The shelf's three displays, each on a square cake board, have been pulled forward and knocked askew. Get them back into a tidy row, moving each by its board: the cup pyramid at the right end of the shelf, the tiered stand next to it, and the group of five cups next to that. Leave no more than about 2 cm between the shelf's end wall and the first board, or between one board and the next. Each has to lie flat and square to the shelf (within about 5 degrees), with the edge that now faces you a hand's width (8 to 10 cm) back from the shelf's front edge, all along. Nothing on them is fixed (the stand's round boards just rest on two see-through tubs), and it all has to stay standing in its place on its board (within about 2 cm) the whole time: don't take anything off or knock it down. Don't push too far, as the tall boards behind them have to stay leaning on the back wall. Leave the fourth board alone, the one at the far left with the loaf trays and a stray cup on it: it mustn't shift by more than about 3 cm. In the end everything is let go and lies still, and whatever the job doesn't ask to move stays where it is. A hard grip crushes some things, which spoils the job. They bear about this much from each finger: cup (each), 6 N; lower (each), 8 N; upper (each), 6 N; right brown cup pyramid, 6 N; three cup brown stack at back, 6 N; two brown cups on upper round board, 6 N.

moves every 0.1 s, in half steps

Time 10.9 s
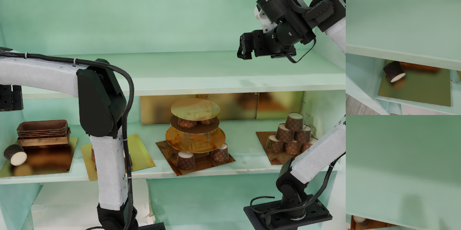C528 R557567462478556580596501526092 L388594441477555581597503526092

R515510501498502498495 L524502499500502500495
R529522502493504495495 L551506499502504500495
R539526500493504497487 L575512498502506502488
R540524496493500497489 L590502499504508507491
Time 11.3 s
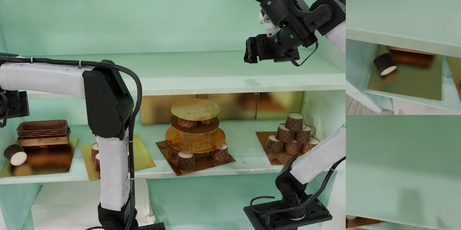C528 R563571463483559579598500521081 L394599440480556580597498525081

R538524494493498497494 L595500506504510509500
R521518493495494497500 L571498507504510507500
R517516492496492499490 L566512511503510505490
R519516492496494501490 L566526514503510503490
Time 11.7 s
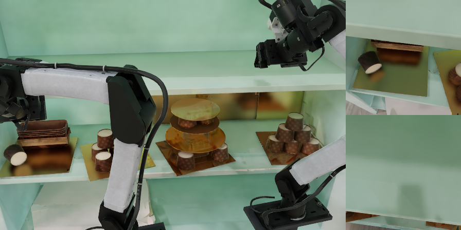C528 R569575463487562577598499517073 L406601440482555581598500521072

R524520489496496501494 L579536518502512502495
R512514489498492500500 L562520511503508503500
R510512490498492498489 L560520512500506502491
R512514491498494498489 L565526517498508502491
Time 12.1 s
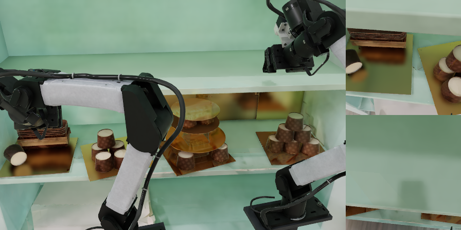C528 R574579462489565576599500515063 L416607443487555582599500516063

R518516490498496498494 L578534520498510500495
R510510490500494500500 L558522512498506502500
R506510491502492500490 L557520508498506502490
R507512492502492500490 L566520511500508502491
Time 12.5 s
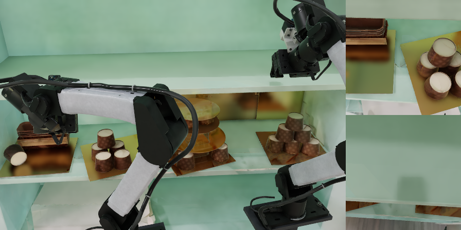C528 R578582460492566574599499511054 L427613446492556582599500510053

R512516491500496498494 L580526512500510502500
R505510493502492498500 L559516508500506502500
R505510493502492498489 L558516504500506502490
R509514494502494498490 L564522503500508502490
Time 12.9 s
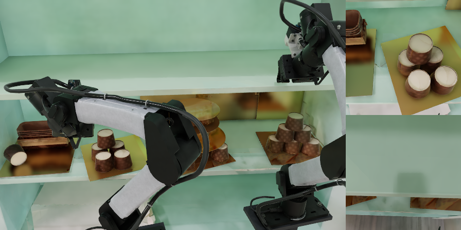C528 R582586459495568573600498508045 L439617448497557582600500504044

R511518494502494498495 L580528501500510502500
R501512496502490498500 L557516500500506502500
R501512496503490497489 L554520497500506500491
R505516495502492498489 L560526493500508500491
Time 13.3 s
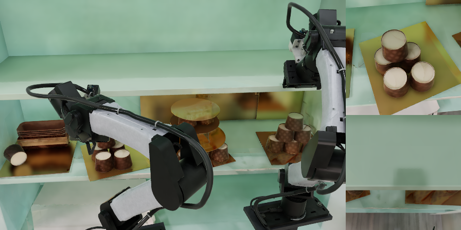C528 R585590458498570572600497505036 L450620448503557582600501496035

R511520494502496498494 L574534492500512500495
R502514498502492498500 L554522495502508502500
R501516496502490498489 L549526492500506500491
R509522496502494498489 L555534490498508498491
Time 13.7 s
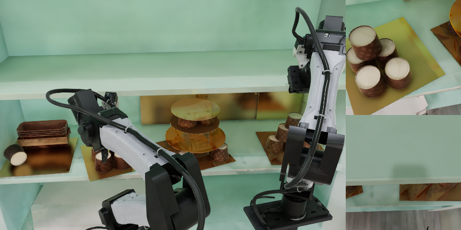C528 R589594458501571570600497501026 L462625447510556582599501487026

R513528495502496498494 L567538488498510498495
R515534495503494497490 L567540490497510497490
R520538496504494499490 L563542489497508495490
R512526499505490497494 L541534491
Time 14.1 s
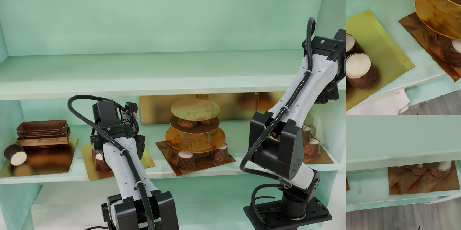C528 R595601456506573568600497494015 L475632445521557579597498475014

R516530501507488496492 L540530496495498497494
R529538500510492498492 L545528501495500497494
R540550496512494498490 L547528502491498498491
R541550500516492497494 L540524506491494498495
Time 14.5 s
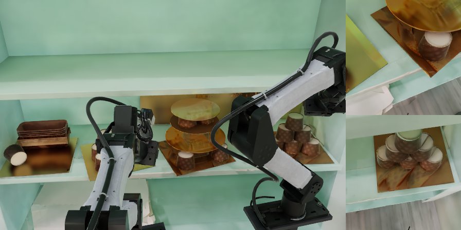C528 R603610454509572568599499488000 L486636444529559575594496467000

R533538503515488495500 L524516509494490499500
R536538505515486495500 L521516512492486502500
R542542503517488492500 L525512513495488503500
R549552500517490492500 L532508516495488505500
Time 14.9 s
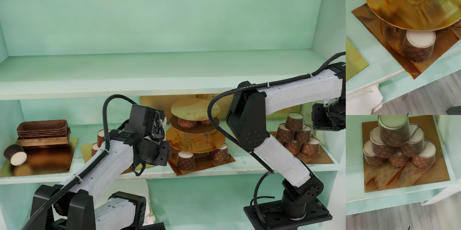C528 R610619452509570571599500488000 L494639445531563571594494465000

R533534503515490493500 L515502515499486504500
R524534509511484494500 L518494519501486504500
R521536514509482494500 L525484521507486503500
R521544512508484500500 L533482522507490503500
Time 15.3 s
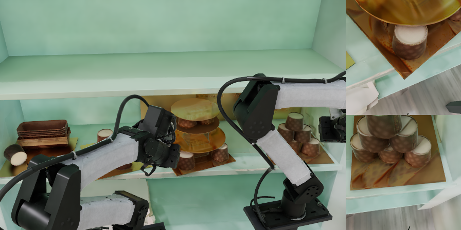C528 R615628453506568573600499493000 L500643446528567568594496466000

R517540511506486501500 L525474523509488502500
R515530511508488498500 L520466524510488500500
R508516510508490498500 L515464521510488498500
R505512513506490501500 L514466519512490498500
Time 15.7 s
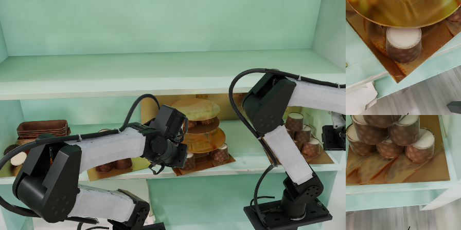C528 R617634453501568573600500498000 L504643447524569568595498468000

R505510515506490499500 L516466519512492498500
R503510516504490499500 L518466519512494498500
R499510516504490501500 L518466519512494498500
R499510515504490501500 L518466517512494498500
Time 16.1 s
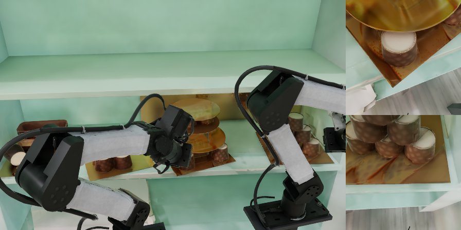C528 R618636454499568573600500501000 L506643447523568569595499469000

R499512515502492502500 L518466517512494498500
R499510513502492502500 L514466517512494498500
R498504509502494502500 L510466516509494496500
R497500507 L505466515511494496500
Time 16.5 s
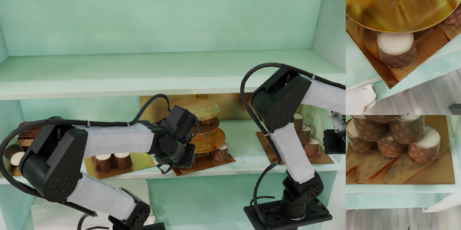C528 R618638455496568573600502504000 L508644448522569569595501470000

R497498507 L505466513511496496500
R497498507 L505468513509496496500
R499498506 L505468513509498496500
R499498504 L504474511507498496500
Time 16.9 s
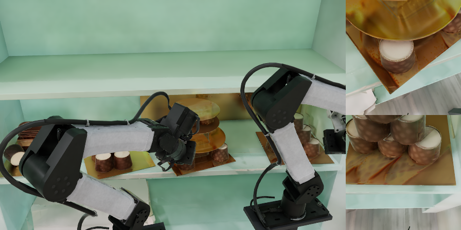C528 R618638455495568573600502504000 L508641449522567571596500471000

R499498504 L503484505
R499498504 L500492502
L500494500
hold
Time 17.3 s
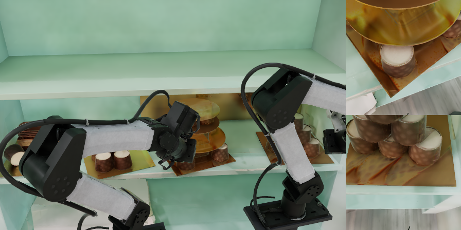C528 R618638456495568573600502505000 L508640450521566572596500471000

hold
hold
hold
hold
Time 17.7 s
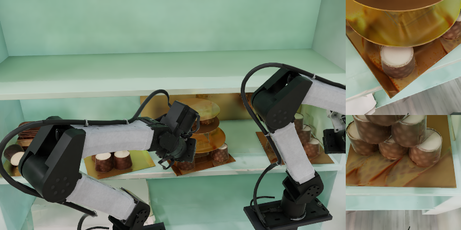C528 R618638456495567574600502505000 L508639450522565573596500471000

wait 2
R499510504502500500514
R498522509506500499512
R494538518509500502532
R491548524513502503524
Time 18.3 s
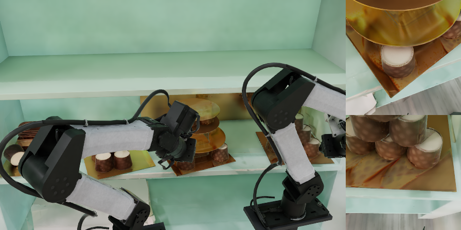C528 R619643458496565576600498507028 L508639450522565573596500471000

R487552527514502507535
R485548526515504511525
R488532519511504512512
R487526515509504514525
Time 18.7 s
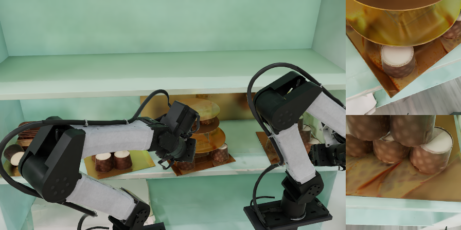C528 R617651462496560580600497508063 L508639450521565573596500471000

R491522514508504510524
R493524514506504511512
R492520512506504511500
R493516508504504509500
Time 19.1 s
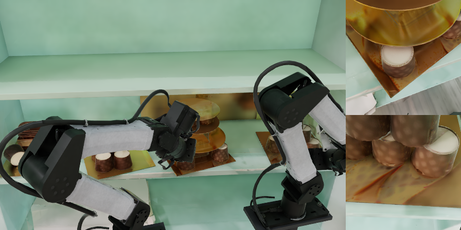C528 R617655464495556582600498507080 L508639450521565573596500471000

R495510505502504508500
R497510505502504508512
R497512507504502507512
R495514507504502507506
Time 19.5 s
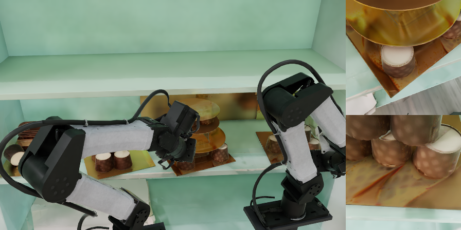C528 R616657465495555584600499507090 L508639450521565573596500471000

R495512505503502505500
R497506503501504506500
R498502500499504506500
R500500500499502506500
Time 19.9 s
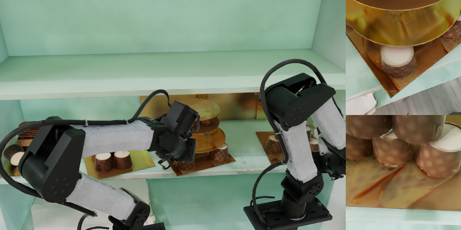C528 R616658466494554584600500507090 L508639450521565573596500471000

hold
hold
R502496500
R502496500
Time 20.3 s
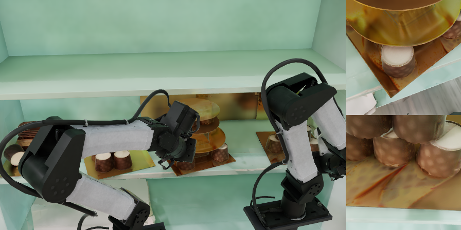C528 R615659466494554584600501507090 L508639450521565573596500471000

R501510516
R500522529
R490536529499504504500
R484544520492508512500
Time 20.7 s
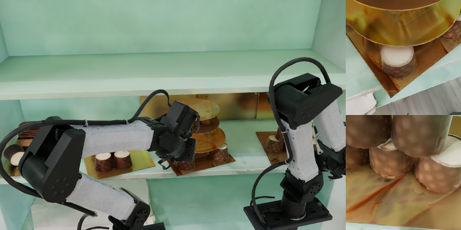C528 R616660471494551586599496509090 L508639450521565573596500471000

R489540515490510512500
R494534511490508510500
R498526502492508510500
R499522496493508506500
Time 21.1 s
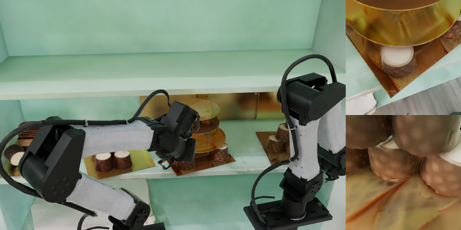C528 R615663474493552585600500508090 L508639450521565573596500471000

R501518494494506501500
R499520494494504501500
R499520494494502499500
R499522494494502499500
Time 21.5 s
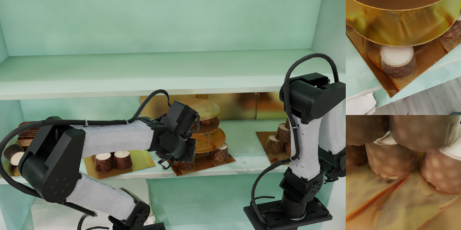C528 R615665473493552585600502507090 L508639450522565572596500471000

R501522496
R501522496
R499522494
R499520494
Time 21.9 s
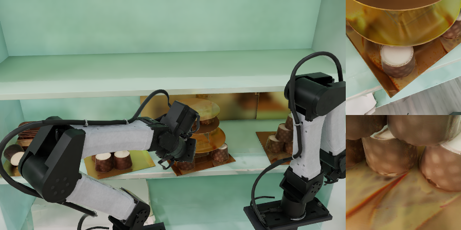C528 R615666474493552585600502506090 L508639450522565572596500471000

R499518494
R499516494
R499512494
R499512494
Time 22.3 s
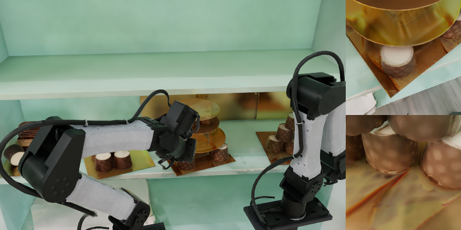C528 R615667473493552585600502506090 L508639450522565572596500471000

R499510496
R499510496
R501510496
R501508496
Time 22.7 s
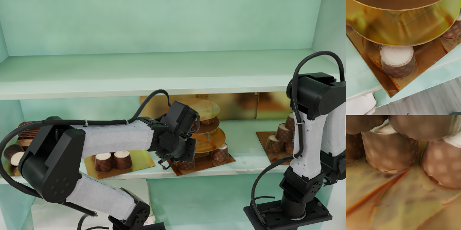C528 R615667473494553585600501506090 L508639450522565572596500471000

R501508496
R501508496
R499508496
R499506496
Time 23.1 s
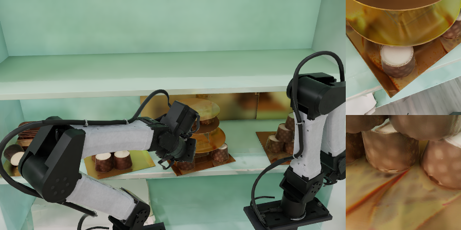C528 R615667473494553585600501507090 L508639450522565572596500471000

R499506496
R499506496
R499506496
R500506500
R499506504
R499506513
R497506517
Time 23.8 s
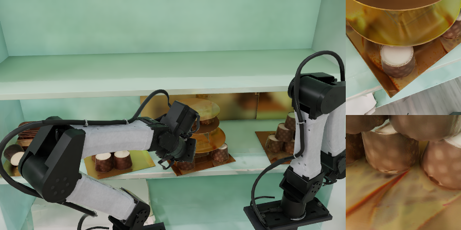C528 R614668475494552585600500507090 L508639450522565572596500471000

R498506519
R500506518
R502508518
R502508520
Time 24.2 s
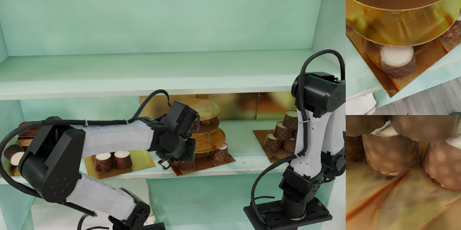C528 R614667478493552585600500508090 L508639450522565572596500471000

R502508520497504503500
R504508520494506501500
R504508520494506501500
R507508521494506501500
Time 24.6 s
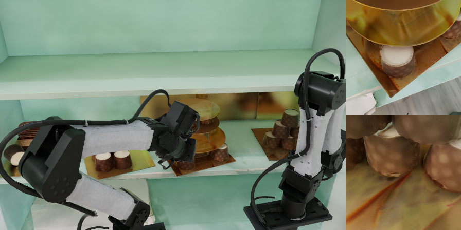C528 R613667482493551585600500508090 L508639450522565572596500471000

R509510523494506501500
R509510523494506501500
R511510522494506501500
R511510522494506501500
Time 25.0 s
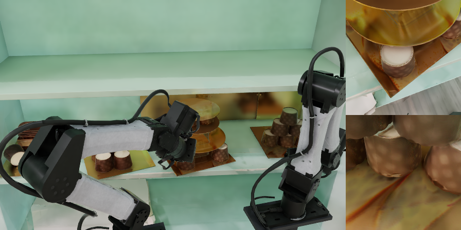C528 R613667486493551586600500508090 L508639450522565572596500471000

R511510522494506501500
R509510523492506502500
R509510523492506502500
R509510523494506501500
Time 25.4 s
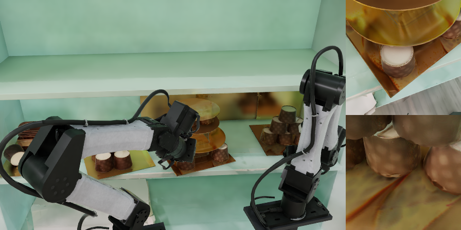C528 R613667489493552585600500508090 L508639450522565572596500471000

R510510516494506501500
R509512514494506501500
R508512517494506501500
R507512515494504501500
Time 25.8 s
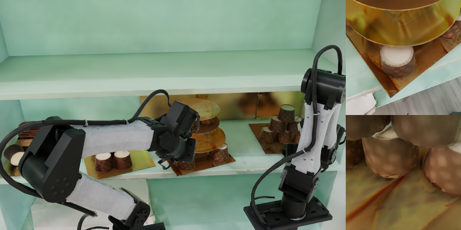C528 R613667491493551586600500508090 L508639450522565572596500471000

R507512513494504501500
R507512513494504501500
R506512509494504501500
R507512505494504501500
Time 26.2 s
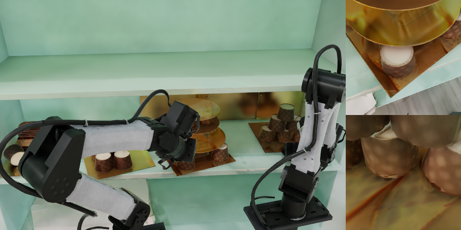C528 R613667493493551586600500508090 L508639450522565572596500471000

R507512503494504501500
R507512503494504501500
R507512503494504501500
R507512503494504501500
R507512503494504501500
R506512501494504501500
R503506497494504501500 L501516504506494499500
R502500491494504501500 L500530508510488498500
R503488485494504499500 L492564510516476501500
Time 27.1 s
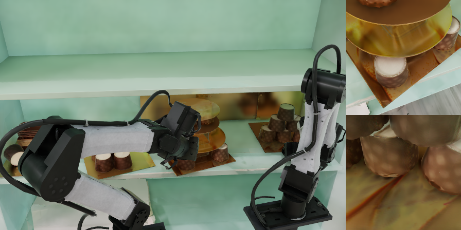C528 R613667493494553585600501507090 L512638451525559577596496472000

R504478481 L477600509516464507500
R505460474 L469612509519456510500
R506444472504496499500 L459612511519452510500
R511422467509492496500 L453600510519454510500
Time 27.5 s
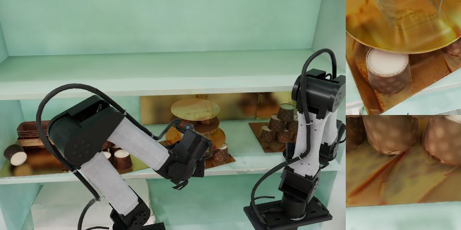C528 R612667485494561579600506502090 L514653454513549586599495487000

R513400473514486491500 L448590507517458511500
R517380482521480485500 L449582503515462511500
R528370486525470482500 L453570500511472512500
R529372482524462480500 L456560495505480513500
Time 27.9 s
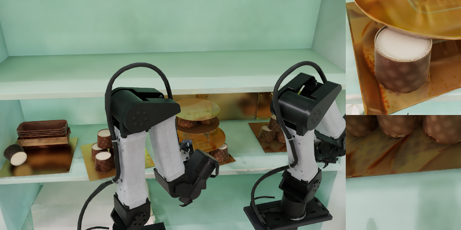C528 R612658475488566574599513504090 L513664457501542591600495502000

R529380484526458478500 L458550495503486514500
R532388489529456473500 L463534491501490512500
R533402491529458473500 L465524489499492513500
R534414495529462471500 L467514489498494511500
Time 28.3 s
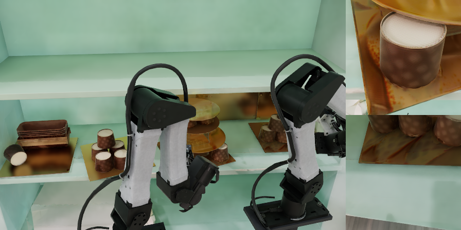C528 R614648468475566571597516520090 L511668457498541591600496504000

R533424499527466472500 L469514490498494511500
R531432502525474474500 L471514490498494511500
R530442508526482476500 L471514490498494511500
R528448508524486479500 L476512491498496509500
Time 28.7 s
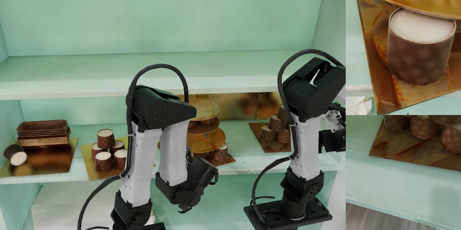C528 R615644466470566569594511531090 L510668457496541591600498505000

R526450507521488483500 L482508494499498506500
R526450507519490486500 L491504498
R528450506517492486500
R529452504517492486500
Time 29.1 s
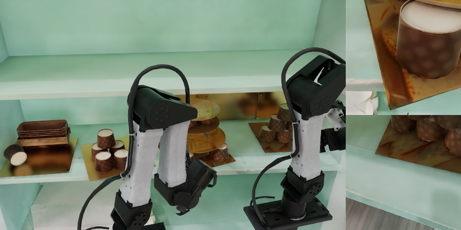C528 R616641464466565568592510538090 L508670456494542591600501507000

R529456504517494486500
R526462509516496486500
R525466511516498486500
R523468513514500489500
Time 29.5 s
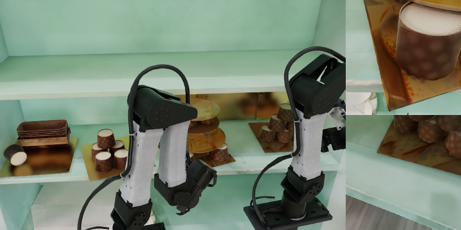C528 R617640463464565568591508541090 L508669456494541591600500507000

R521468512514502489500
R521468512514502491500
R517472511513502493500
R510478510511502496500
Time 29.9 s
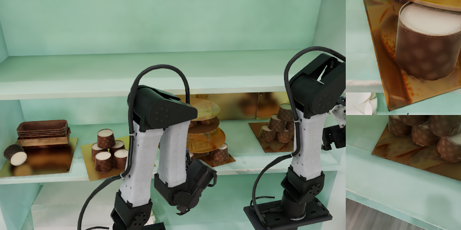C528 R619637464467564570591503541090 L508669456494541591600501506000

R504486507508502498500
R501492504
R500494502
hold
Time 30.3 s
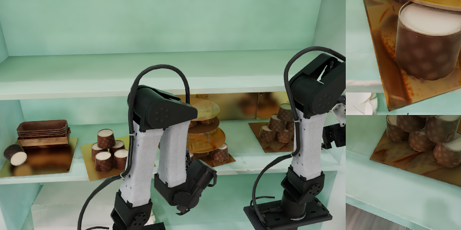C528 R619636465467562572592502540090 L508669456494541591600501506000

hold
hold
hold
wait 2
L498500502
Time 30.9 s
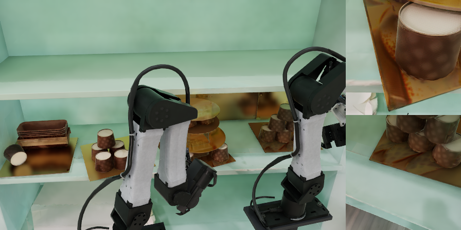C528 R619636465468562572592501540090 L508669456494541591600500506000

L499500506
L500502508
L498504511
L501502512
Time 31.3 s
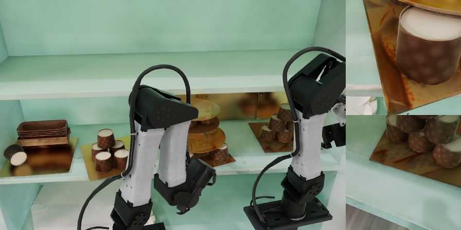C528 R619636465468562572592501540090 L508669457494541591600501507000

L502502512
L505500513
L505500515
L506500517
